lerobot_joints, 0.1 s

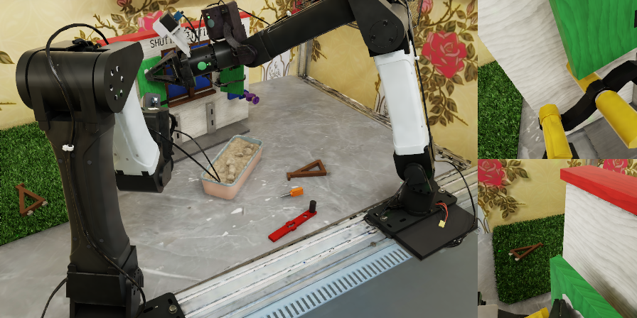R joints 33 113 82 14 -34 -10, 417 93 236, 34 91 -24, 94 -34 1, 0. L joints -35 101 28 56 -29 10, 388 148 103, 96 -6 -26, -14 -94 -30, 10. Camera -355 291 545, 73 -39 -56, -47 -88 0
{"right_j1.pos": 32.7, "right_j2.pos": 113.1, "right_j3.pos": 82.4, "right_j4.pos": 14.2, "right_j5.pos": -34.4, "right_j6.pos": -10.0, "right_grip.pos": 0, "left_j1.pos": -34.6, "left_j2.pos": 101.4, "left_j3.pos": 27.9, "left_j4.pos": 56.1, "left_j5.pos": -28.5, "left_j6.pos": 9.7, "left_grip.pos": 11}

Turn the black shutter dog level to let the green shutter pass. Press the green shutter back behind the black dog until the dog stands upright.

{"right_j1.pos": 33.1, "right_j2.pos": 114.9, "right_j3.pos": 84.9, "right_j4.pos": 12.3, "right_j5.pos": -33.8, "right_j6.pos": -9.9, "right_grip.pos": 0, "left_j1.pos": -34.6, "left_j2.pos": 101.4, "left_j3.pos": 27.9, "left_j4.pos": 56.2, "left_j5.pos": -28.5, "left_j6.pos": 9.7, "left_grip.pos": 10}
